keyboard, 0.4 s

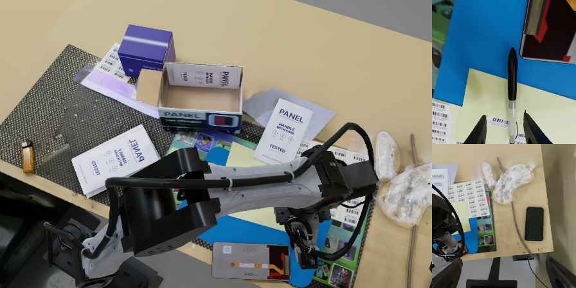R 332 474 45, 23 88 42, 87 0 -48, 92. L 164 749 166, 2 100 1, -100 2 -5, 37. Camera 780, 0 92 40, 100 0 0

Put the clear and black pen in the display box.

L> f2 x1
